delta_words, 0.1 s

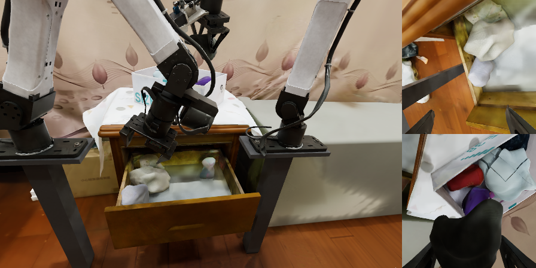R 14 41 633, -9 92 37, -58 -36 73, 72. L -131 290 410, -41 89 21, 89 44 -11, 83. Camera 523, 3 49 87, 100 -6 0

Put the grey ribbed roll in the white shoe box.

R left 12 down 4 away 18 tipnear 2 cw 5 tipleft 1 close 6 L right 6 down 19 near 14 tipnear 2 ccw 1 tipleft 4 close 1
